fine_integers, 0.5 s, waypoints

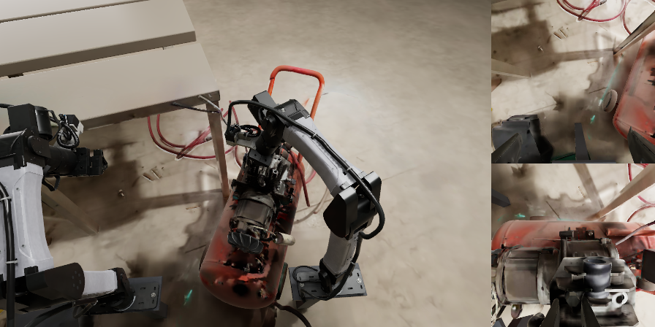R 319 -96 676, 13 32 -94, 93 -36 0, 17. L 274 350 763, 46 -1 -89, 0 -100 1, 92. Camera -150 -43 1363, 56 -4 -83, -6 -100 0
31934,-9606,67617,-23988,-16520,-4346,1743,27370,34998,76336,30442,-46,7491,9180

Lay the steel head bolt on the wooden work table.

31911,-9853,67054,-24138,-16480,-4230,1672,27375,34999,76344,30440,-47,7498,9180
